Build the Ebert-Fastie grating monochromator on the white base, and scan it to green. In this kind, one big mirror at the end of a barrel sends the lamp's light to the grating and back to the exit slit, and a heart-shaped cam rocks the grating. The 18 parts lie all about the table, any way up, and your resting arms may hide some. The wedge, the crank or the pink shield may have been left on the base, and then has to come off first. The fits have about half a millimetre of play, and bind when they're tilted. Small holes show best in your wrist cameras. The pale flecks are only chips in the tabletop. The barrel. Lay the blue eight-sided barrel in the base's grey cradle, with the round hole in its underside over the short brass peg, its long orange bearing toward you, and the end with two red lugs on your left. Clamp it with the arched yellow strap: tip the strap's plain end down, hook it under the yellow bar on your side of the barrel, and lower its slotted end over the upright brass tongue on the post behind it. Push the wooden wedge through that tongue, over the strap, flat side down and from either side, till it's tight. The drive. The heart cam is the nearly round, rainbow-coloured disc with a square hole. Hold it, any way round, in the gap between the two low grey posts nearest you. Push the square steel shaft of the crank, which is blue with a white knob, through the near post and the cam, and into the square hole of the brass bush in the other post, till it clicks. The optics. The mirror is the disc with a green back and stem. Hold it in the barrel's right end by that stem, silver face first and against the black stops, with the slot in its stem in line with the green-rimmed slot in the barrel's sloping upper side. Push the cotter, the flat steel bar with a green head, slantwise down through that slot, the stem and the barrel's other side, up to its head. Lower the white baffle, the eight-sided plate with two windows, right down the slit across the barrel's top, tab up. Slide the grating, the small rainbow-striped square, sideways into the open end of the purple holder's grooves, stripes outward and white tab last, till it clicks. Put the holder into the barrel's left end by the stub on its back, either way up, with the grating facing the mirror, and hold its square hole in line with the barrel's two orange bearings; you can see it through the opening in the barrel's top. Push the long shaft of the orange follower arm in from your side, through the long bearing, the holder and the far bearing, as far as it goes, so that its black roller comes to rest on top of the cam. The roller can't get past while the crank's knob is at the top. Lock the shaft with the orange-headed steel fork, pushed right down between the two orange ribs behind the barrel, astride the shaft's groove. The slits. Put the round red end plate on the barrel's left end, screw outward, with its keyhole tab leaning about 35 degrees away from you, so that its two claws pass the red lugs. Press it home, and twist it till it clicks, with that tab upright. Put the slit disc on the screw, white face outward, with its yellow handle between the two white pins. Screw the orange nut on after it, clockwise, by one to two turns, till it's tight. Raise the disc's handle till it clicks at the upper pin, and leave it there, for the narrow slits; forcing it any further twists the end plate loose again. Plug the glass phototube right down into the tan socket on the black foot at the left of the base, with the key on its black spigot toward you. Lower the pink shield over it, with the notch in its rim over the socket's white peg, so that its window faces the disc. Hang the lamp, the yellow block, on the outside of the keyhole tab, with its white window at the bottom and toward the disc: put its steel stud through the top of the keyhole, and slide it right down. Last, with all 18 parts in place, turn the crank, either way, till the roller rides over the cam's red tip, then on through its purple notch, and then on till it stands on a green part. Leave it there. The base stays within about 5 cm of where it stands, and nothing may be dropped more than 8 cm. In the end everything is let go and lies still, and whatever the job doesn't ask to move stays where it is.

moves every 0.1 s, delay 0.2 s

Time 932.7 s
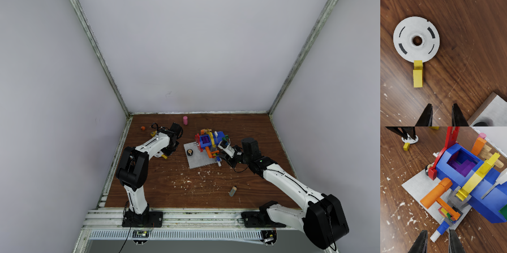C550 R540690354440560552557487581026 L466712375485595526560488579025

L497502493497500501500
L497501493497500501500
L497502493497500501500
L497502493497500502500
L497502493497500502500
L496502492496500502500
L496502493496500502500
L496502493496500502500
L496501493497500501500
L496501493497500501500
L496500493497500501500
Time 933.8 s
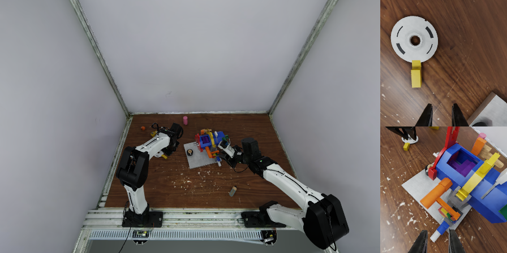C550 R540690354440560552557487581026 L467712375485595526560488579025

L489490479491499504514
L482481465486499507514
L482486468487499507508
L484493474490499506500
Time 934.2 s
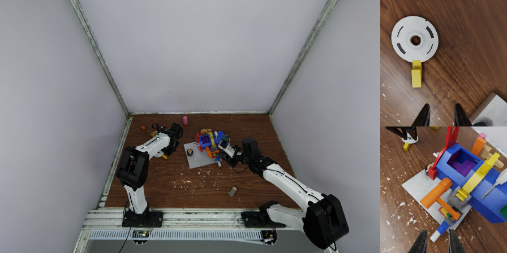C550 R540690354440560552557487581026 L466712374484596525560490579034

L486499482493499504500
L488501487495499503500
L488504488496500503500
L489507488496500503500
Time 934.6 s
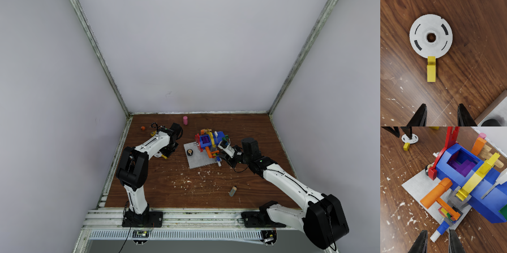C550 R540690354440560552557487581026 L465711371481597518561497579038

L488509489496500503500
L489506491497500502500
L490503492497500502500
L490502492496500503500
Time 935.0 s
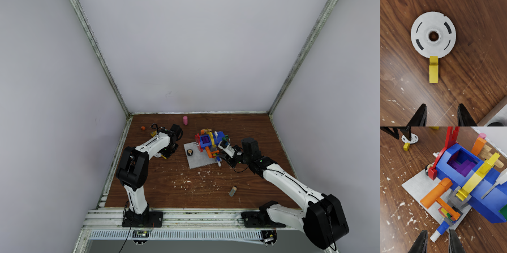C550 R540690354440560552557487581026 L464713370481597518561497579038

L490501491496500503500
L490500491496500503500
L490500491496500503500
L490500491496500503500
L490501491496500503500
L490501491496500503500
L491501491496500502500
L492501491496500502500
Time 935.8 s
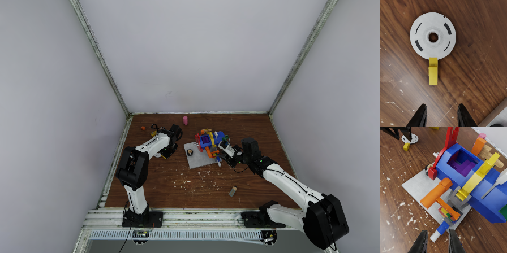C550 R540690354440560552557487581026 L464713370481597518561497579038

L492501491496500502500
L492501491496500502500
L493501491496500502500
L493501491496500502500
L493501490496500502500
L493501491496500502500
L493501491496500502500
L493501490496500502500
L493501491496500502500
L493501491496500502500
L493501490496500502500
L493501490496500502500
L493501491496500502500
L493501491496500502500
L493501490496500502500
L493501490496500502500
L493501491496500502500
L493501491496500502500
L493501491496500502500
L493501491496500502500
L493501491496500502500
L494501491497500502500
L495500493497500502500
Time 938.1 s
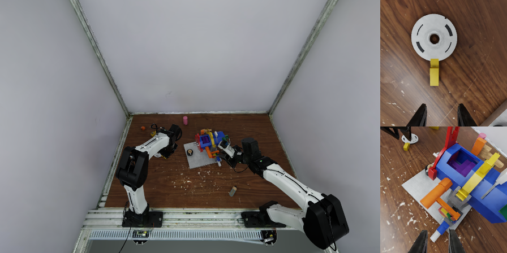C550 R540690354440560552557487581026 L463713370481597517561498579038

L497500495
L498498497
L499498499
L499498499
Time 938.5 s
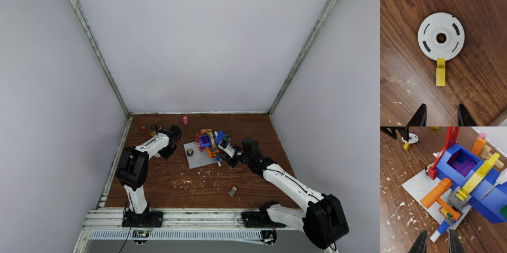C550 R540690354440560552557487581026 L462714368479597515561501579038

L499498500
L499498500
L499498500
L499498500
L499498500
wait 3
L498506502
L496514503
L495521504
L495525505
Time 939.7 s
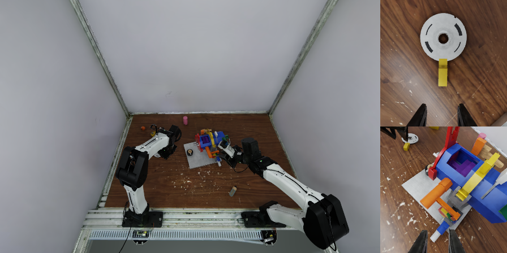C550 R540690354440560552557487581026 L461714368479597514561502579038

L498522506
L500520507
L500517506
L500517506
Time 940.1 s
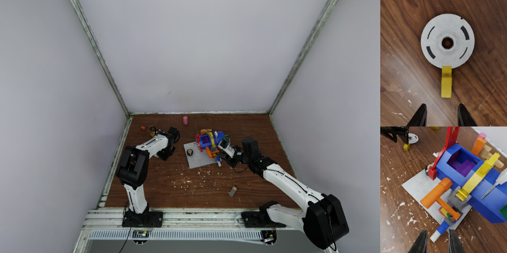C550 R540690354440560552557487581026 L459719368478597514560502580038

L499517504
L500515504
L500515503
L500516503
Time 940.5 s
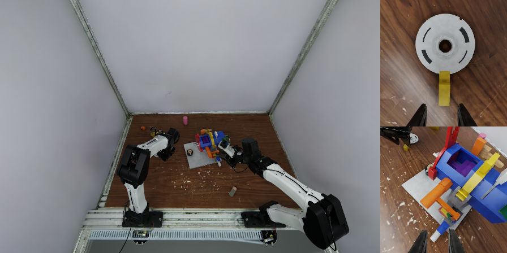C550 R540690354440560552557487581026 L459722369478597514561502580038

L499515502
L500513502
L501510502
L501508502
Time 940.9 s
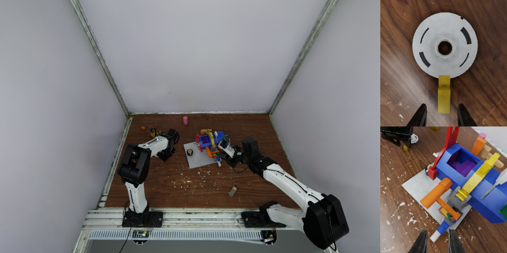C550 R540690354440560552557487581026 L458724369478597515561502579038

L501508501
L501508500
L501508501
L501508501
L501508500
L501508500
L501508501
L501508501
L501508501
L501508500
L501508500
L501507500
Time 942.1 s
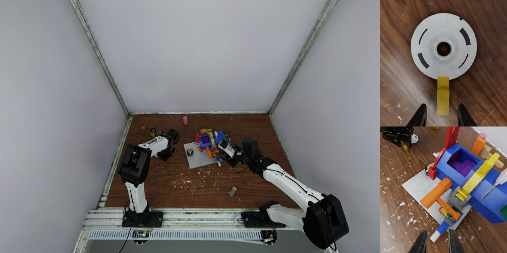C550 R540690354440560552557487581026 L458724370479597515561501579038

L501506500
L500506500
L501506500
L501506500
L500506500
L500505499
L500505500
L501505499
L501505499
L500505499
L501505499
L501505499
L501505499
L500505499
L501505499
L501505500
L501504500
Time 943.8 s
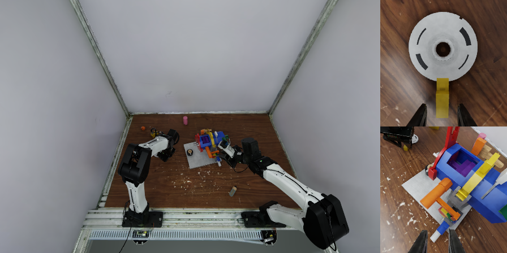C550 R540690354440560552557487581026 L458725370479597515561501579038

L501504500
L501503500
L501503500
L501503500
L501503500
L501503500
L501503500
L500502500
L500501499
L500501499
L500500499500500499468
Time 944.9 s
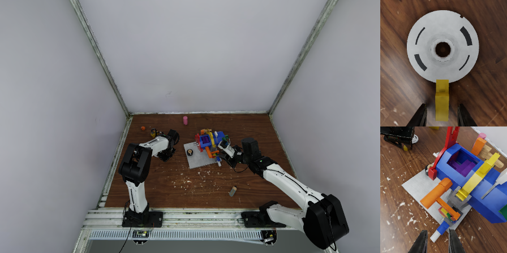C550 R540690354440560552557487581026 L458726370479597515561501579038

L501500500500500499468
L501499500501500499484
L501499500501500499493
L501499500500500499493
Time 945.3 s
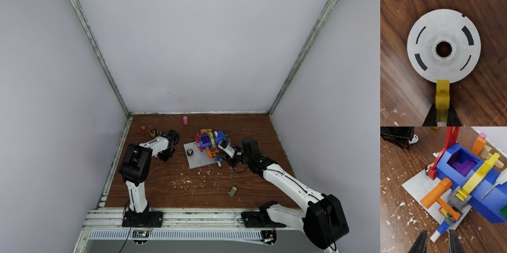C550 R540690354440560552557487581026 L458726370478597515561502579013

L501499500500500499493
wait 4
R497487504496506498500 L501490500
R495473507493512496500 L501482500
R488467513491519494500 L501473500
R487473517489524492500 L501465501
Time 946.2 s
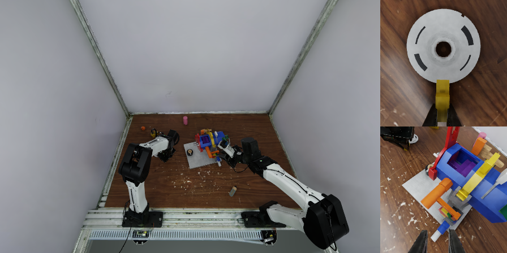C550 R539688354440561552558488581026 L458726370478597514561502579013

R487490516488529491500 L508456510507499493490
R488497516489532490500 L514452516513497488490
R486497515493534491500 L520454519516496483490
R483493516498534492500 L524458523518496480490
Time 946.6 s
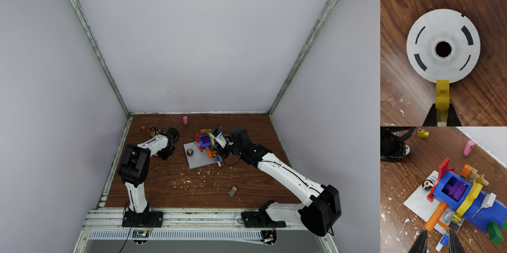C550 R529675359451566557569489571026 L459720370481597515561500579013

R480499519503534494500 L526463525519496478490
R479506520506533495500 L527465526520496477490
R491509518505526495500 L521473519516497482490
R503506514504519497500 L522472519516497481490
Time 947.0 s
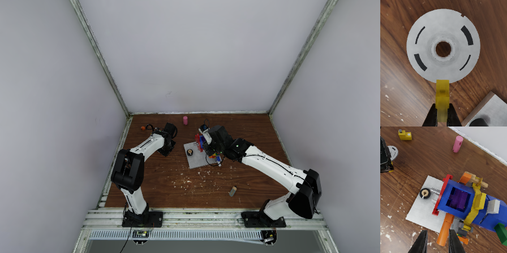C550 R517673362470570565584487553026 L464711375496596528557479580013

R512499511504513498500 L524469520517497479490
R511495508504509499500 L526464521519498476490
R509496507503507499500 L528459522521499474490
R508496506502505499500 L529456522522500473490
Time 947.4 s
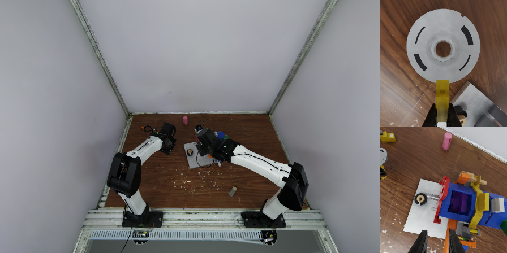C550 R514676365482569570590483540026 L469707378510592538550462578013

R507496505502505499500 L529455521522501473490
R507497505502504498500 L529453518522503472490
R507496505502504498500 L529451516522504472490
R507496505502504498500 L529450512523505472490
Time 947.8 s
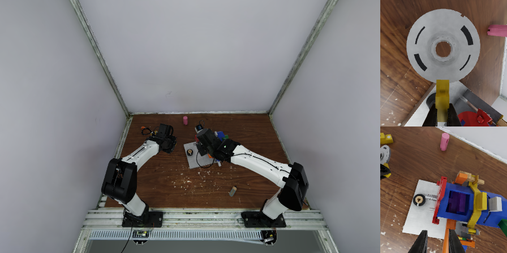C550 R515676365483569570591483539026 L475701381528581551539442572013

R506496505502504498500 L529448509523507472490
R506496506502504499500 L528448504523508471490
R506497505502504499500 L527447501523510471490
R506497505502504499500 L526449494523512471490
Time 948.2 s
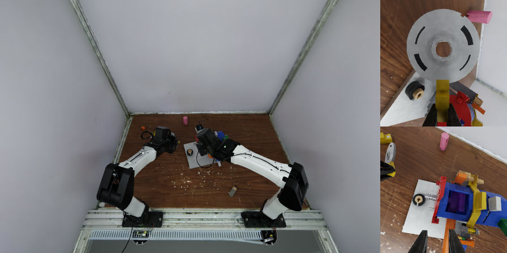C550 R515676365483569570591483539026 L481696381546566559525426562013

R506497505502504499500 L526450489523513472490
R506497505502504499500 L525455480522516472490
R506497505502504498500 L525458474522517473490
R506497505502504498500 L523466469521518475490
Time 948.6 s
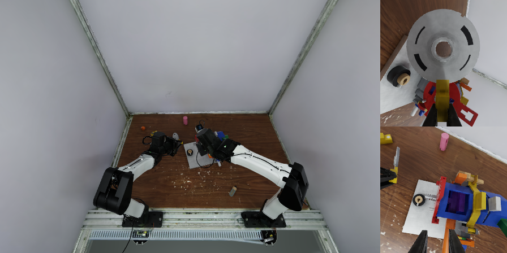C550 R515676365483569570591483538026 L486693377564547561511416553013

R505498505502503499500 L522471466520518477490
R504498504502503499500 L521474468519516480490
R504499504501503499500 L521482475516514484490
R504499504501503499500 L520485481515511487490
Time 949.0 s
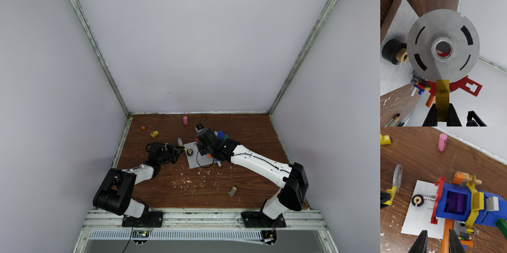C550 R515675365484569571591483537026 L490695366578529555500411546013

R504499504501502499500 L520485486514509490490
R504499504 L516482489513507491490
R504499504 L517477495513505493490
R503499503 L517475499512504494490
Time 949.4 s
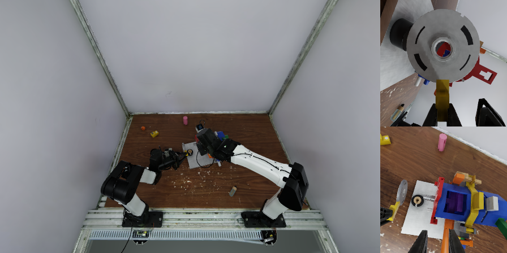C550 R515675365484569571591483537026 L494700360584521550496410544013

R503499503 L517476501510503495490
R503499503 L515478504509502495490
R503499503 L514478506509501495490
R503499503 L515477507509501495490
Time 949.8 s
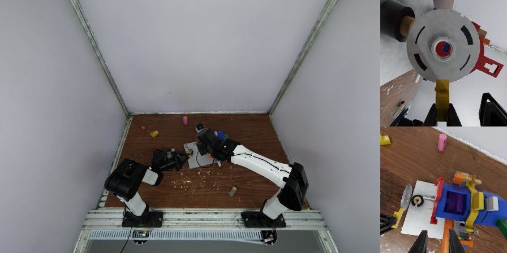C550 R515675365484569571591483537026 L497699359586517547496409541013

R503499503 L515476507509501495490
R503499503 L513476507509501495490
R503499503 L510477506508501496490
R502499503 L507478505508501496490
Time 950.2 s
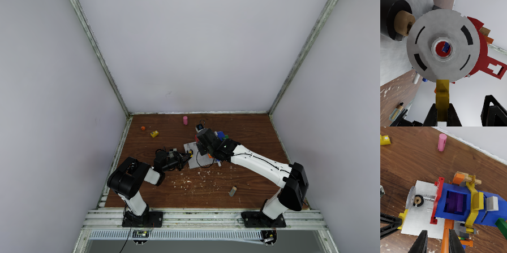C550 R515675365484569571591483537026 L500699359586517547496409541013

R503499503 L507478504508501496490
R502499502 L507479503508502496490
R502499502 L507479503508502496490
R501499502 L507479503508502496490
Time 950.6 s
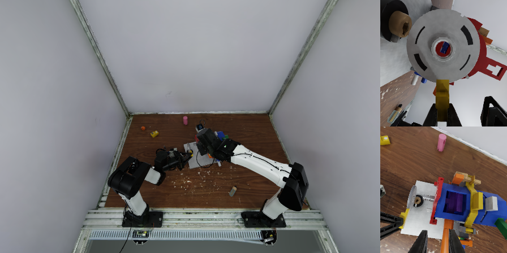C550 R515675366485568571591482537026 L501699360586517548495408540013

R502499502 L507479503508502496490
R501499502 L507479503508502496490
R501500502 L507479503508502496490
R501500502 L507479503508502496490
R502500502 L507479503508502496490
R502500502 L506480503507502496490
R502500502 L503486502505501497490
L501492500503500498490
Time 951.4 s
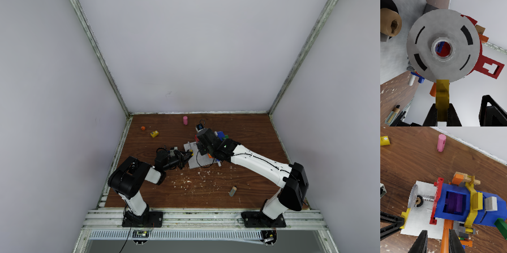C550 R515675366485568571591482537026 L502697361587514548494407537013

L501495499
L501496499
L501497499
L500497499
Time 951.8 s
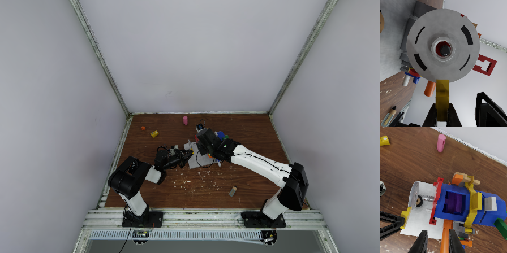C550 R516675366485568572591482536026 L502694361587511548493406534013

L500497499
L500498499
L500498499
L500498499
L500498499
L500498499
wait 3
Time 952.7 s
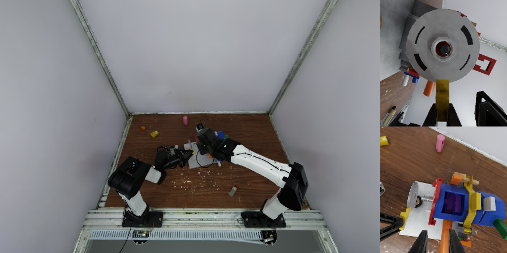C550 R516675366486568572592482536026 L502694361587510548493406534013

hold
L503499500
L506499501500501500490
L505499501
L506499504500501501490
L507500505
L506502504
L504505503498500502490
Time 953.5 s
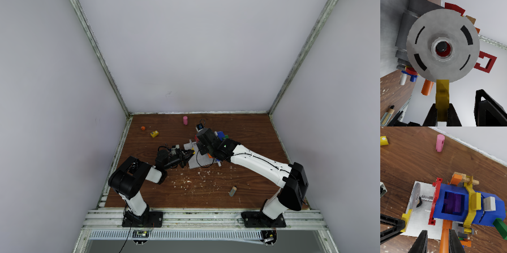C550 R516675366486568572592482536026 L504693361588509547492406533013

L501508502497500503490
L500508502497500503490
L500507502497500502490
L500506502
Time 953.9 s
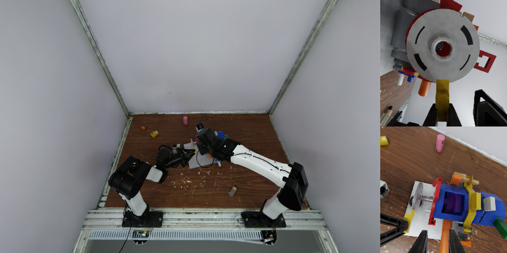C550 R516675366486568572592482536026 L505692361588509546493406532013

L500505502
L500505502
L500505502
L500505503
L500505502
L500504502
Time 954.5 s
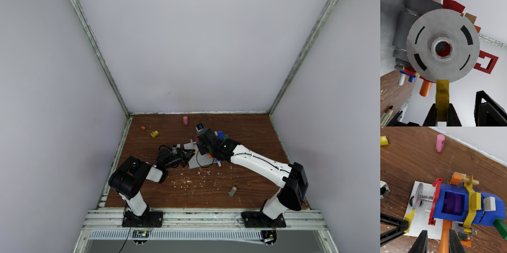C550 R516675366486568572592482536026 L505692361588510546493406533013

L499504501
L500504501
L500503501
L499503501
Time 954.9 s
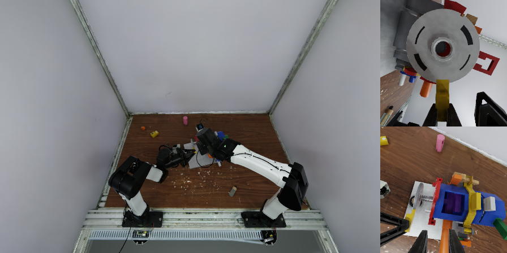C550 R516675366486568572592482536026 L505693361588510546493406534013

L500503501
L500503501
L500503501
L500503501
L500503501
L500503501
L500503501
L500502501
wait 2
L501500501
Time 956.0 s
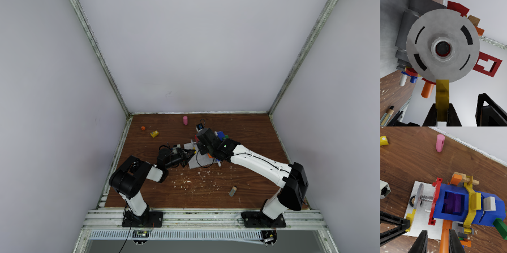C550 R516675366486568572592482536026 L505693362588511546494407535013

L502500501
L504501501
L505501501
L505501500
L505500501
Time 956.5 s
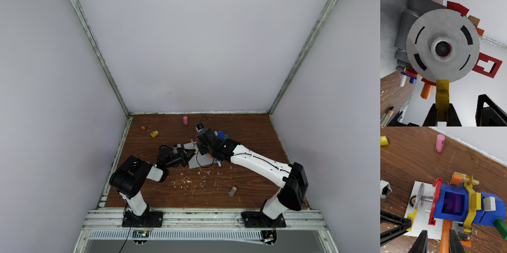C550 R516675366486568572592482536026 L506693362588511546494407535013

L505500501
L505500501
L504500501
L502500501
